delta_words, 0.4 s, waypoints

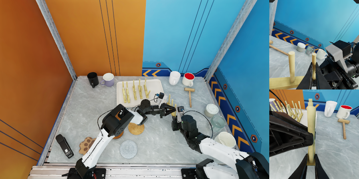R 258 784 435, -14 51 85, 98 -1 17, 18. L 245 730 462, 99 -14 -5, -11 -45 -88, 8. Camera 874, 0 76 65, 100 0 0

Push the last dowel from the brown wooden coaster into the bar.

R right 0 tipaway 0 close 18 L left 2 down 15 near 3 tipleft 1 close 8
